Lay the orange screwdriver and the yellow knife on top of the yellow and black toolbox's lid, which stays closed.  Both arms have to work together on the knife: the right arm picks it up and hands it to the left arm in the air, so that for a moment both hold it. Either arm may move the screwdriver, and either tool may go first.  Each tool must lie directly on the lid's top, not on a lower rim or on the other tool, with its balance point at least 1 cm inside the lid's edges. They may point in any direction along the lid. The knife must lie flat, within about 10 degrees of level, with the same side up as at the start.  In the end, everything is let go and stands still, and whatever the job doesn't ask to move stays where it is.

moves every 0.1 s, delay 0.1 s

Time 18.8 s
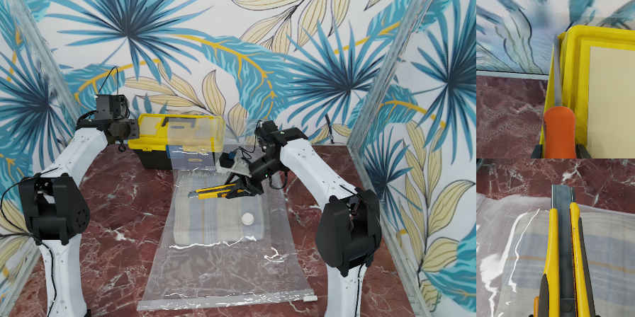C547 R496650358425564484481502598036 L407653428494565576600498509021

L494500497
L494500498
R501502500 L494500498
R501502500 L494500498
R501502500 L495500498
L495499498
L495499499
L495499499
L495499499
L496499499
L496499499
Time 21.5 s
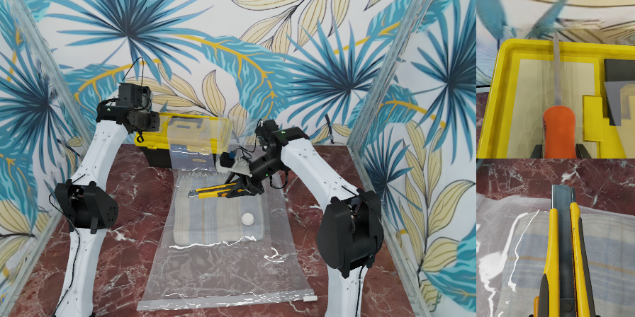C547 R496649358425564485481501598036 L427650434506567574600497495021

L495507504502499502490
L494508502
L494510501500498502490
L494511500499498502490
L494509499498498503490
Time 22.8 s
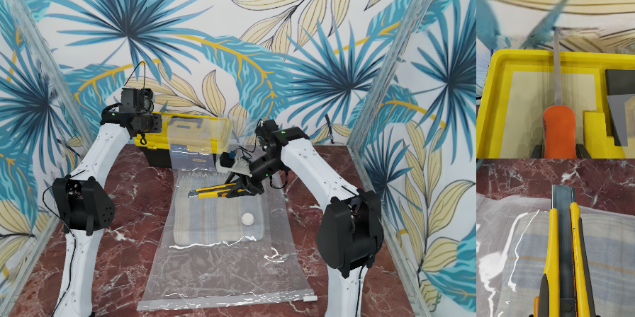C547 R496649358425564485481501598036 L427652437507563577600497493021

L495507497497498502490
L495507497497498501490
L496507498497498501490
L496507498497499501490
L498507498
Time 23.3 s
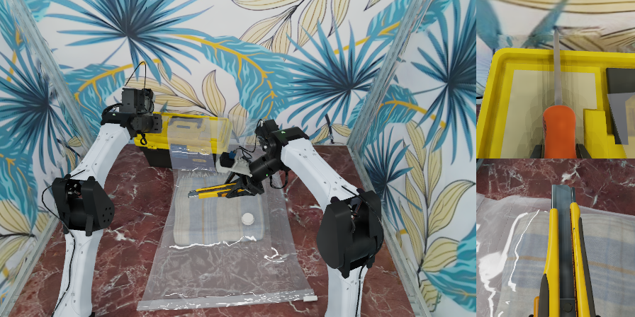C547 R496649358425564485481501598036 L427652436506563577600499494021

L500508500
L500508501
L500508501
L500508501
L500508501
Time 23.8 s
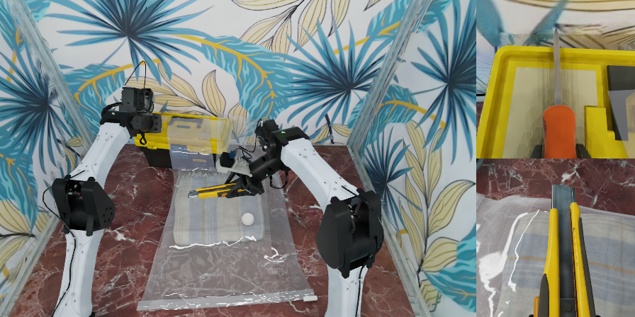C547 R496649358425564485481501598036 L427652436505564577600499494021

L500508501
L500512501
L500516501
L500516500
L500513497
L500510495497500499490
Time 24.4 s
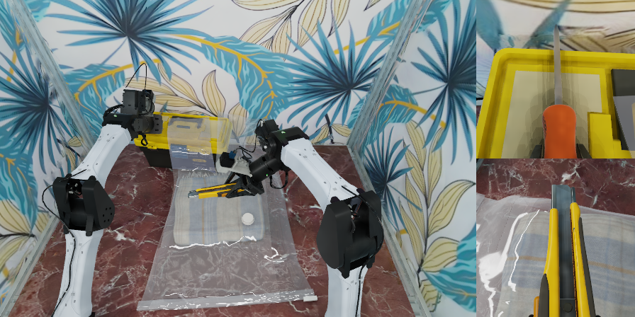C547 R496649358425564485481501598036 L427653437505562578600499495021

L500510495497500499490
L498510494497499499490
L495510493496498499490
L492510492496497499490
L490510491496496499490
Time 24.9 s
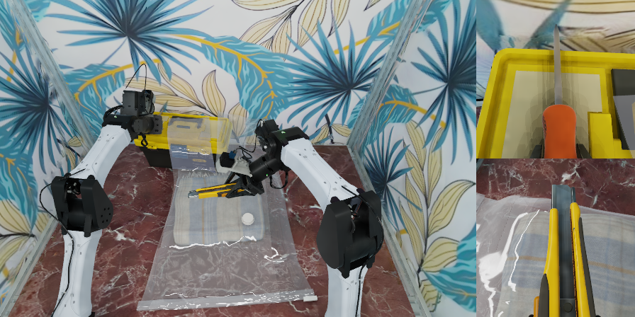C547 R496649358425564485481501598036 L427653437505562579600500495021

L487510490496495499490
L485511490496495499490
L484510491496494499490
L482510490495494499490
L480510490495493499490
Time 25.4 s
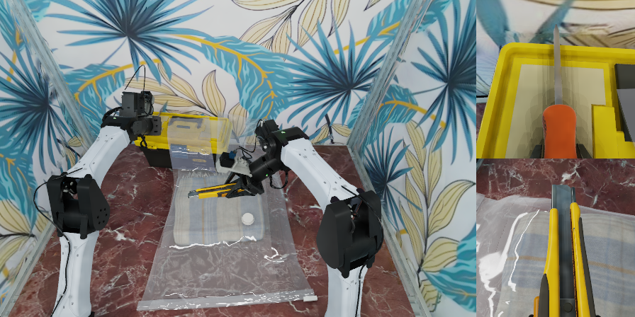C547 R496649358425564485481501598036 L426653436503561579600500496021

L478511490495492499490
L478510490495493499490
L480510491495494499490
L480510492495494500490
L481510492495494500490
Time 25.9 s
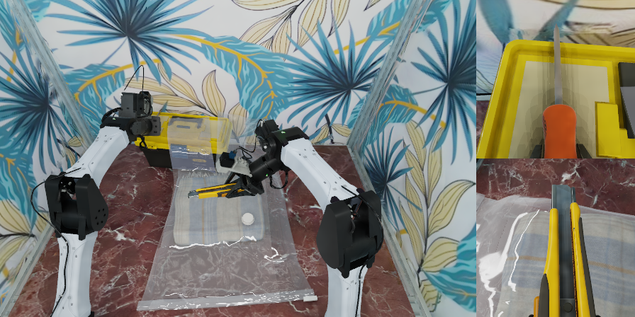C547 R496649358425564485481501598036 L425653435502561579600499498021

L481510492495494500490
L481510492495494500490
L481510492495494500490
L481510492495494500490
L481514490495494500490
L481518488495494500490
L481521487495494500490
L483524488495495499490
L484524490494495499490
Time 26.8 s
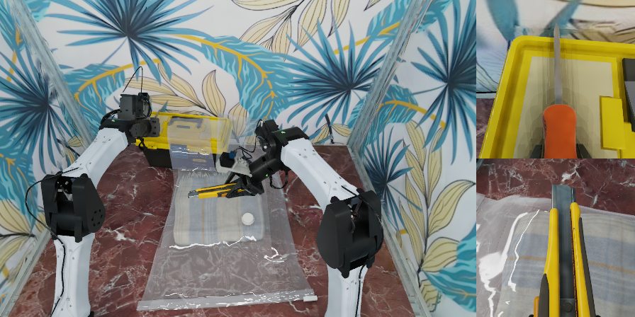C547 R496649358425564485481501598036 L424653434501560580600500499021

L485524491493496499490
L481524491492495499490
L477524490492493499490
L473524489492492499490
L469524489492491499490
L467524489492491499490
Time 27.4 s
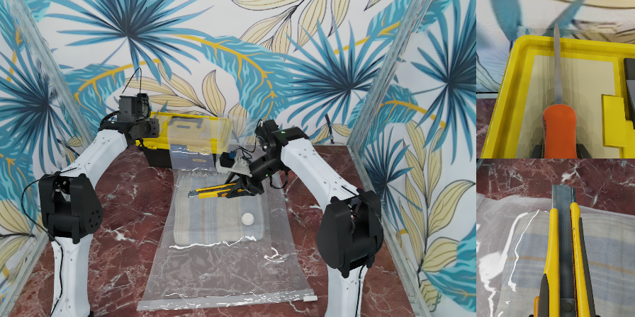C547 R496649358425564485481501598036 L424653433500559581600499500021

L466524489492490500490
L468524490492491500490
L468524490493491500490
L468524490493490500490
L467524490493490500490
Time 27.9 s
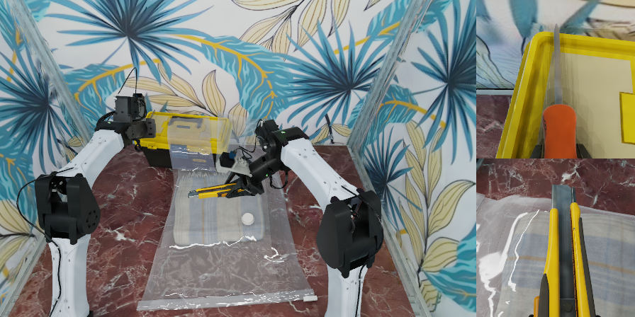C547 R496649358425564485481501598036 L420653432498559580600499503021

L469524491492491500490
L472524491492492500490
L474524491493492500490
L476524491493492500490
L476524492493492500490
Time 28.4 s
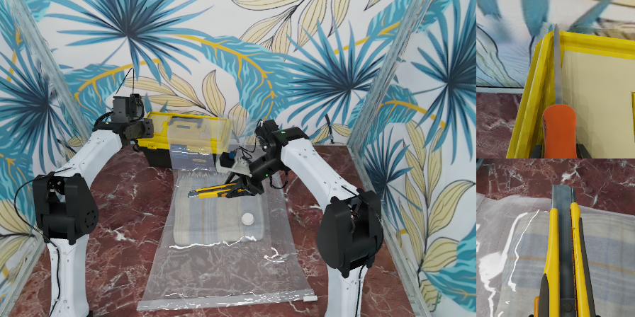C547 R496649358425564485481501598036 L418653432497559580600499505021

L476524492493493500490
L476523492493493500490
L477524492492493500490
L483517492493495500490
L489512493493496500490
L495506495493498500490
L501500496493499500490
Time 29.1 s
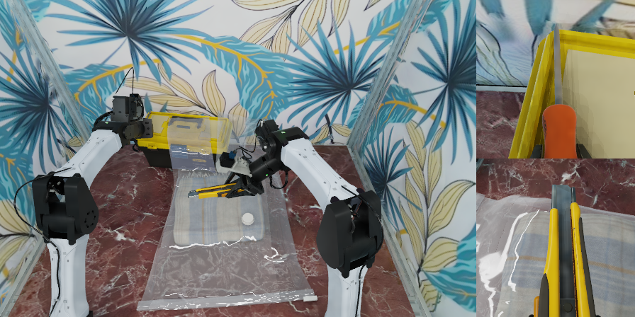C547 R496649358425564485481501598036 L418653432496560580600499506021

L501495494494499499490
L501491493496499499490
L501486492
L501482493
L502483496
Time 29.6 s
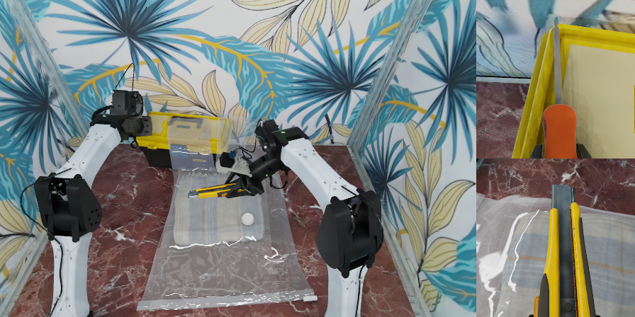C547 R496649358425564485481501598036 L417651430494566575600501507021

L503485500502500498490
L509486499503499498490
L514485497502497498490
L517485494501495498490
L520484491500495497490
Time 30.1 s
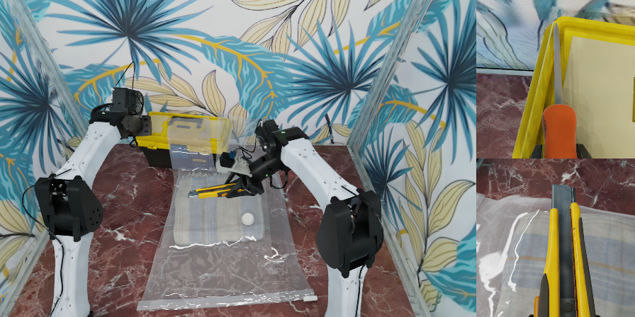C547 R496649358425564485481501598036 L418650428492568572600502510021

L522485492500495496490
L521486493501496496490
L518487497502498496490
L516491499501500495490
L514494501499501494490
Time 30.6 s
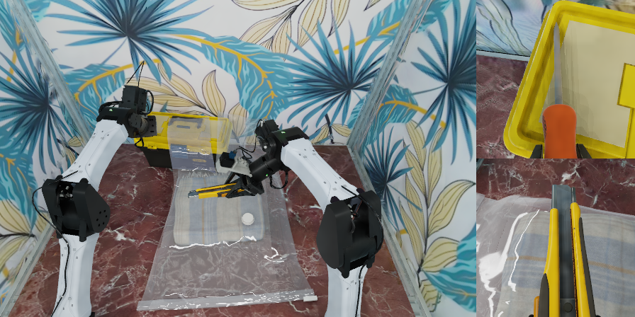C547 R496649358425564485481501598036 L421649424484572568598504518021

L514495502500502494490
L513499502499503494490
L513502502498503494490
L513502501498503494490
L513506501497503494490
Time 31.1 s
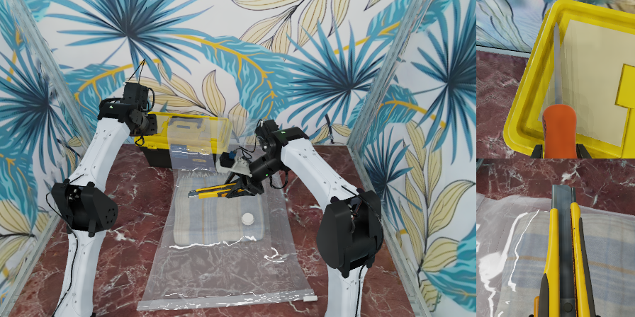C547 R496649358425564485481501598036 L422649425484573566598504519021

L513509500495503494490
L513509500495503494490
L513508500496503494490
L513508500496503494490
L513508500496503494490
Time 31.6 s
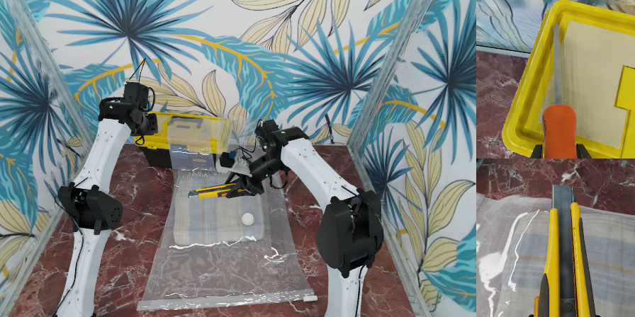C547 R496649358425564485481501598036 L422649425484574566598504519021

L513508500496503494490
L513508500496504494490
L513508500496503494490
L513508500496503494490
L513509497498504494490
L513509495496504494490
L512510494498504494490
L512510492499504494490
L512508490500504495490
L512506491500504495490
L512504497500504495490
L512501500500504495490
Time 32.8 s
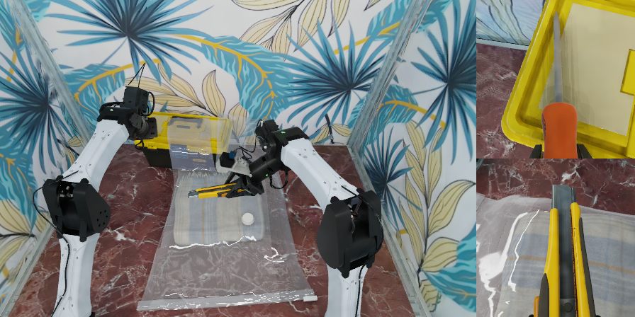C547 R496649358425564485481501598036 L421651422484574565598504519021

L512499500501504495490
L509497500502502495490
L506497499502501495490
L502496498502499495490
L499495498501498495490
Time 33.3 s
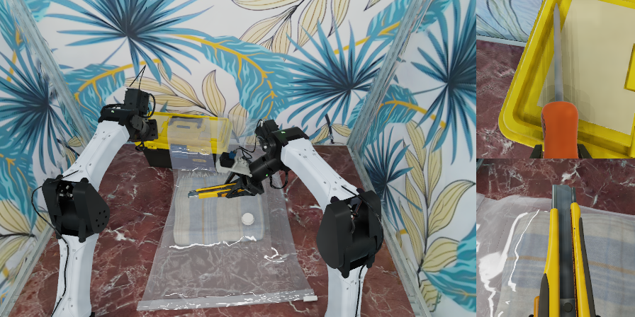C547 R496649358425564485481501598036 L422653422484575564598503520021

L496494497501497496490
L494493496501496496490
L495493496501497497490
L492493495501496498490
L489493495501495498490
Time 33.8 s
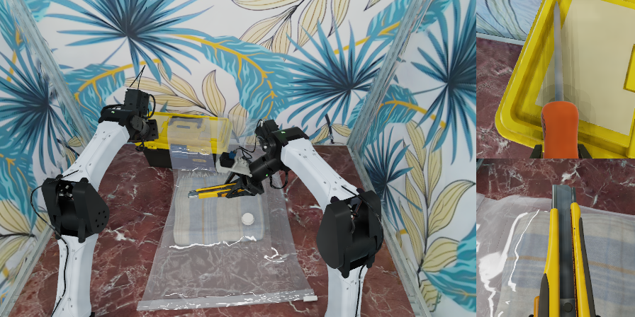C547 R496649358425564485481501598036 L422653422485575564598501521021

L489493494501495498490
L486492494501494498490
L483492493501493499490
L483492493500493499490
L483492493500494499490
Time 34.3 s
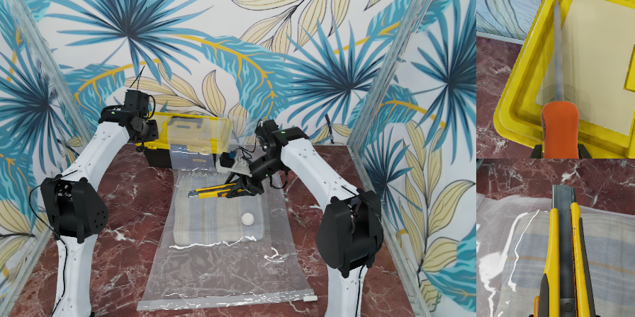C547 R496649358425564485481501598036 L422654422485575565597499523021

L483492494500494499490
L483492494500494500490
L483492494500494500490
L483492494500495500490
L483491494500495500490
L483492494500495500490
L483491494500495500490
L480492493500493500490
L476491492500492500490
L472491491500490500490
L469492490500489500490
L466492490500488500490
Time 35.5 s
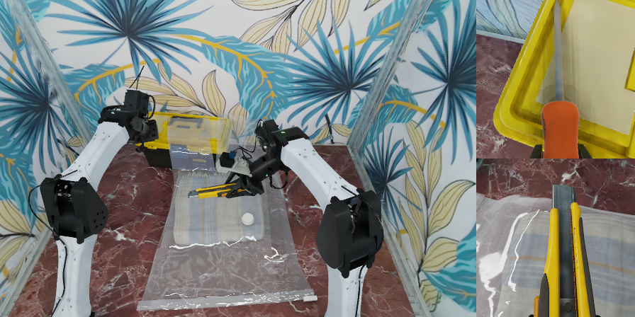C547 R496649358425564485481501598036 L422654421486575565597498524021

L462492489500487501490
L466490492501489501490
L474484495504491501490
L484478499506493500490
L484478500507493500490
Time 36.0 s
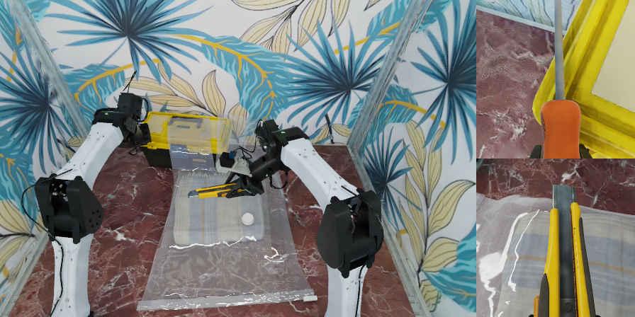C547 R496649358425564485481501598036 L414657418480578559595500532021

L481478500507493501490
L478478499506492501490
L478478500506492501490
L481476503508494501490
L488464517516495501490
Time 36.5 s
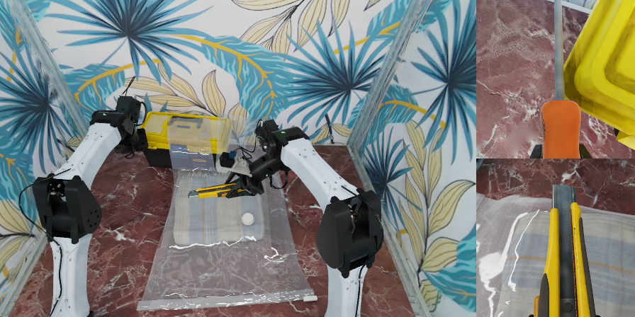C547 R496649358425564485481501598036 L411662412477585548593504536021

L493454525521497501490
L493448529524497501490
L493448530524497501490
L494448529524497500490
L495450527523497500490
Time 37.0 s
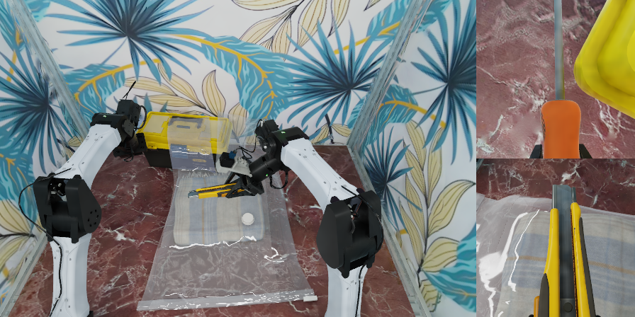C547 R496649358425564485481501598036 L410665410476586545593506537021

L496453525521498500490
L498459522518499500490
L500472519514500499490
L501486515509500499490
L501496510505500499490
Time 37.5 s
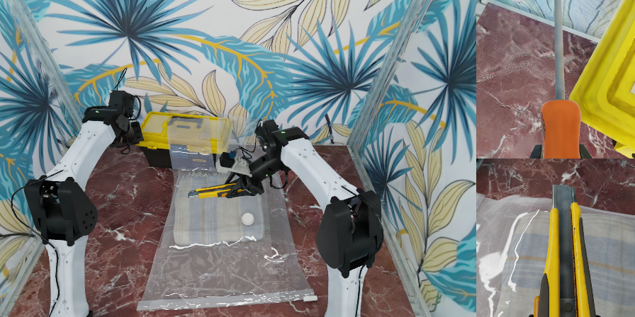C547 R496649358425564485481501598036 L408653415474578558592501540021

L502501507
L501502504
L501504502
L501505501
L501505500
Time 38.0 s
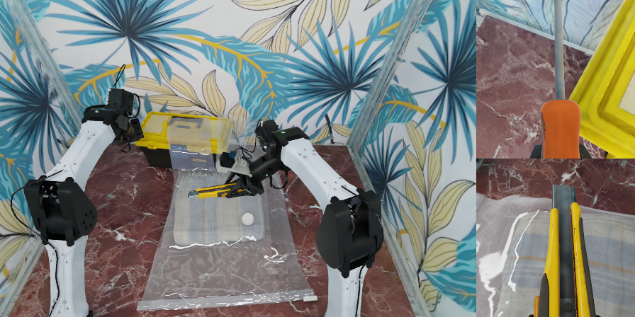C547 R496649358425564485481501598036 L408651417474575561592499540021

L501506500
L501505500
L501505500
L501505500
L501505499
L501506499
L501506499
L501506499
L501496499502502502490
L502485498507504504490
L510481502509511504490
L518468506513517504490
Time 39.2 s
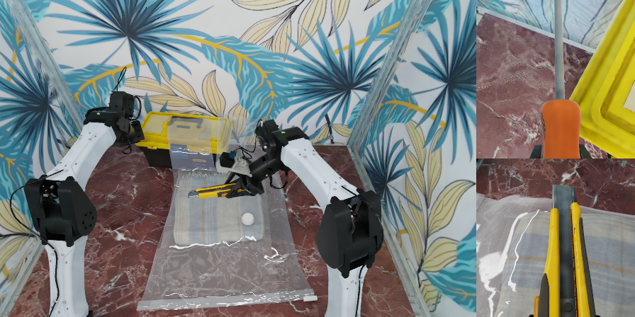C547 R496649358425564485481501598036 L408655417475576560592500539021

L528459515515523503490
L535462518514526502490
L539472520511528501490
L543481519509530501490
L542487522508528501490
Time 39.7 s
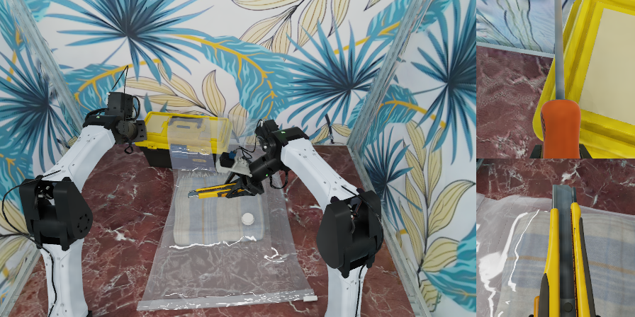C547 R496649358425564485481501598036 L415651421489570570599499516021

L539496524507525501490
L529502519504518501490
L522507515503513501490
L517505514503509500490
L514499511504507500490
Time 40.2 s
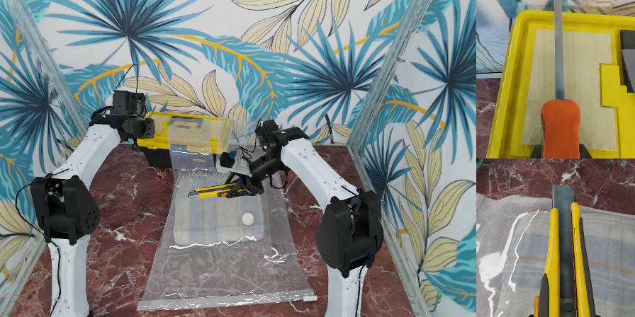C547 R496649358425564485481501598036 L423652427504568573600499496021

L513498512504506500490
L512499511504505500490
L511499512504504500490
L511499509503504500490
L510501508503504500490
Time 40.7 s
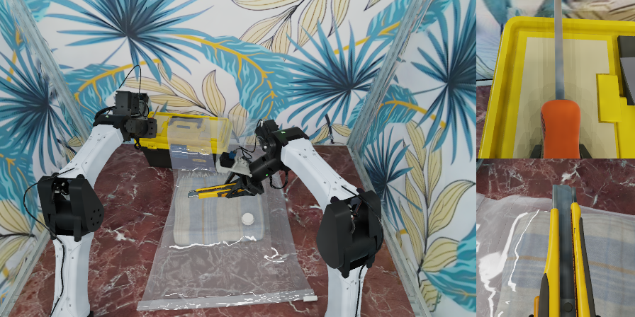C547 R496649358425564485481501598036 L424653431506567574600498494021

L510503508502504501490
L511506509502504501490
L511507509501504501490
L510507506501504500490
L510507503500503500490
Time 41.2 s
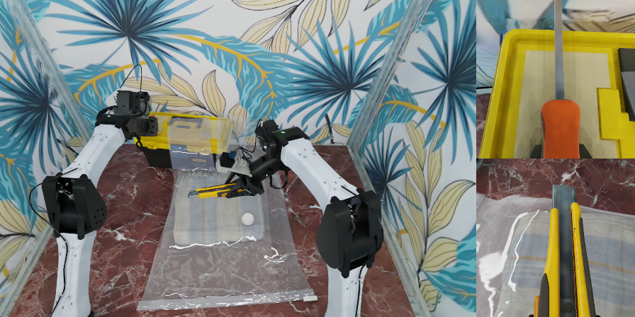C547 R496649358425564485481501598035 L424653433506565576600499493021

L510508501499503500490
L510508501499503500490
L510508501499504500490
L509507501499503500490
L508507500499503500490
L506507499
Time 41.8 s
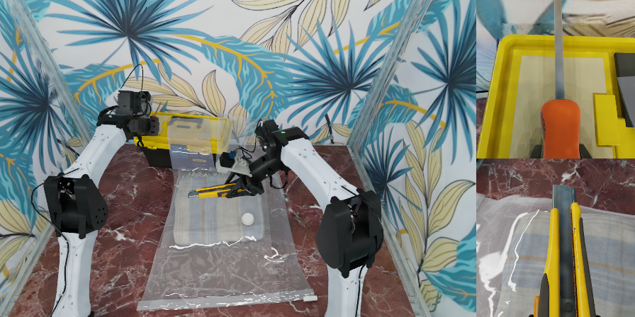C547 R496649358425564485481501598035 L425653434507564576600499492021

L504507498
L502507498
L501507498
L501507498
L501507498
L501507498
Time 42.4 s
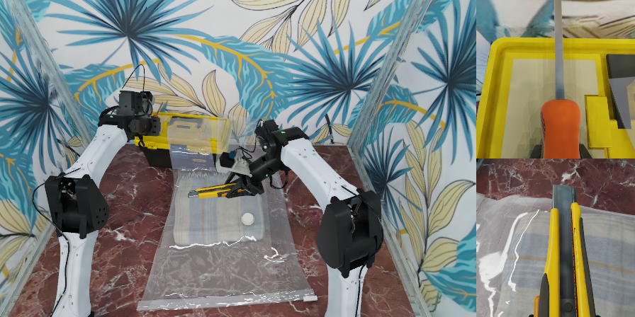C547 R496649358425564485481501598035 L427653435508564577600499490021

L500507498
L500507497
L500507497
L499506497
L499507496497500501490
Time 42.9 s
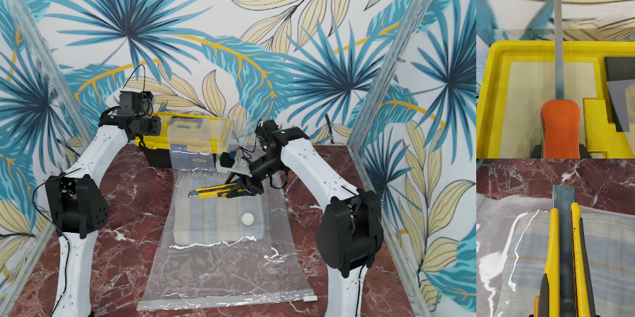C547 R496649358425564485481501598035 L427653435509563577599499490021

L499507496497500501490
L499507496497500501514
L499507496497499500510
L499506496497499500508
L495507496497498501500
L495507496496498501500
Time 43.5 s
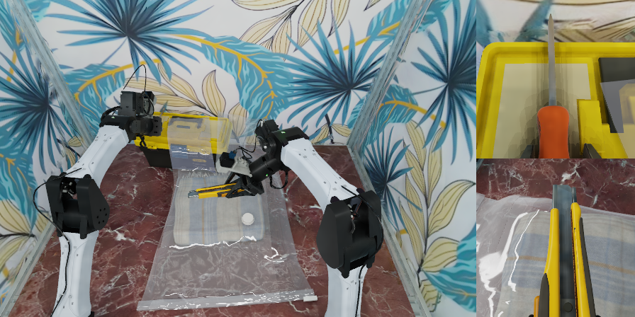C547 R496649358425564485481501598035 L428653435509562578599499489031

L495506496496499501500
L495506495496499501511
L495505497497499501511
L495505497497498501507
L496505497
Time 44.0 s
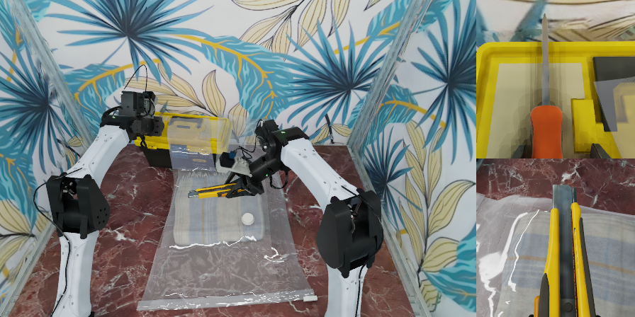C547 R496649358425564485481501598035 L429653435511563577599498488041

L496505498
L496505499
L496504499
L497504500
L497504500
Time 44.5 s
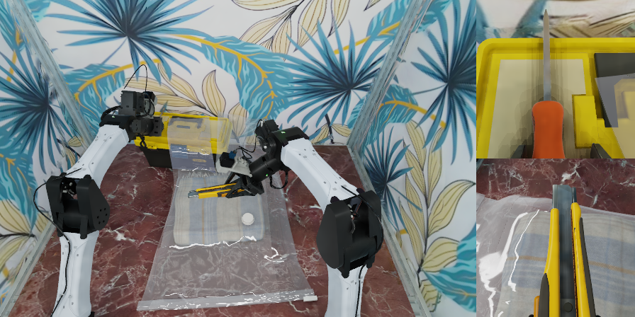C547 R496649358425564485481501598035 L429653434510564576599499488041

L498504500
L498504501
L498504501
L498504501
L498504501
L497494495
L497484490
L496474484500499500505
L496465479500499500505
L494460471502496495507
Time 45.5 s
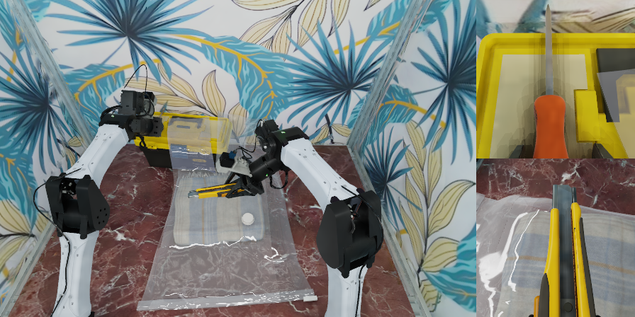C547 R496649358425564485481501598035 L428653432509566575599499489044

L493455468507494490505
L491456468511490484507
L489456474516487480505
L489455484521486477506
L491440494528485475500
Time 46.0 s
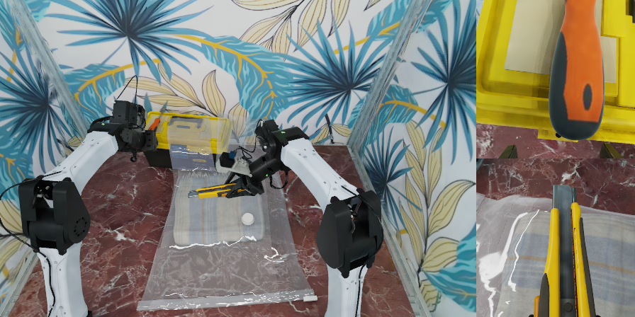C547 R496649358425564485481501598035 L424661414506576565599490503055

L498423508532490480506
L502414519533495486500
L505416524531499491500
L505425520527501494500
L505430516524502496500
